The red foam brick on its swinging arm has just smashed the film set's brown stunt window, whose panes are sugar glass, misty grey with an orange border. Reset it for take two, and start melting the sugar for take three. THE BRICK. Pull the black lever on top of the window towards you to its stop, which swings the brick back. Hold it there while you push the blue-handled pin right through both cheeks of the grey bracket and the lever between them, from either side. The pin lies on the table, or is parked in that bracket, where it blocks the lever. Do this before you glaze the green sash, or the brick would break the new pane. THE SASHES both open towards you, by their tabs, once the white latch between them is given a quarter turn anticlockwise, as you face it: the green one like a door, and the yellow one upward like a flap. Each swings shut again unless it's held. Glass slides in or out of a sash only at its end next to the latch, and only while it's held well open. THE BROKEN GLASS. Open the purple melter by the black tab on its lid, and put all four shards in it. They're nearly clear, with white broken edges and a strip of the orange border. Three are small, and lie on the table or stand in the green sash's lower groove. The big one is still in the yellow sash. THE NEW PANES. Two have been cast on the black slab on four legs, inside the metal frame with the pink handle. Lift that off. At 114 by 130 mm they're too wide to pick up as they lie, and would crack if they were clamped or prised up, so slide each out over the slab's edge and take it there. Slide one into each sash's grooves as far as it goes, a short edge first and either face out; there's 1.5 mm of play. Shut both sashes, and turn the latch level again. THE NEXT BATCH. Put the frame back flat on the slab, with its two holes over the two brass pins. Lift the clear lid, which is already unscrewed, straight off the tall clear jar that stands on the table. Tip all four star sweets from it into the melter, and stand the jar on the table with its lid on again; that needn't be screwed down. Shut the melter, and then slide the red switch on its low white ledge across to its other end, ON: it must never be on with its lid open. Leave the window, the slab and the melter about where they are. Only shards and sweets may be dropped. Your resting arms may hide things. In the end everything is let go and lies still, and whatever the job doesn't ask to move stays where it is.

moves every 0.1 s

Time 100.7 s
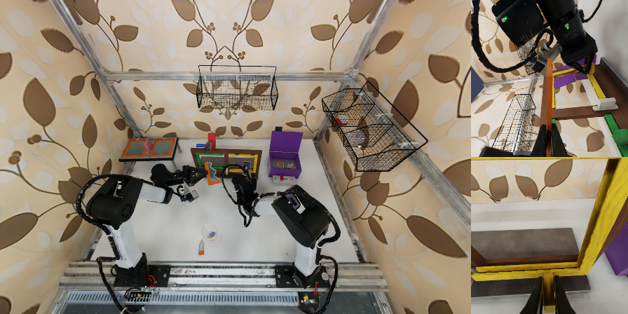C551 R513681373508533594600498492016 L471659356598495517502598519004

R498506512508496501528
R498506506504496502517
R498510503502496502500
R499515502500497502500
R500517501499497502500
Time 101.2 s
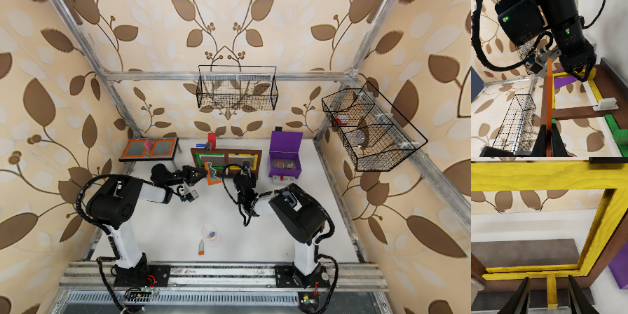C551 R513678375507526596600499493038 L471658356598494517502598519004

R500518501498497501500
R500519501498497501500
R500515486498497501500 L508499498498501500500
R499512472498497501500 L514497496496502501500
R502511471498498501500 L515497495496502501500
R504504469499496507519 L520494494495503501500
